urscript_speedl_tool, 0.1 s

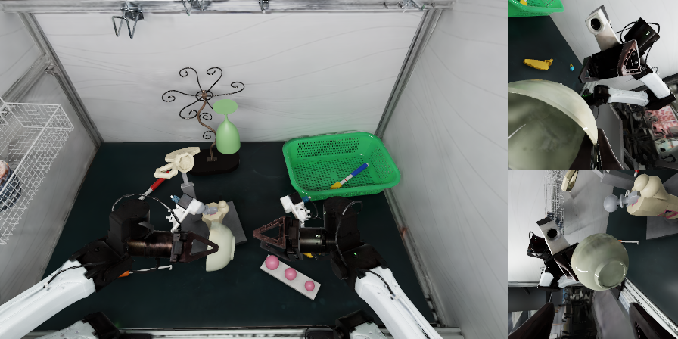R 20 624 320, -97 20 13, 22 96 15, 76. L -95 622 297, 97 24 4, 22 -83 -51, 5. Camera 878, 0 76 65, 100 0 0

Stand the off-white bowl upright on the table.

speedl(in_tool([0.000, 0.000, 0.000, 0.00, 0.00, 0.00]), a=5) # right
rq_move(48) # right
speedl(in_tool([-0.045, -0.034, 0.023, 0.46, -0.39, 0.34]), a=5) # left
rq_move(255) # left
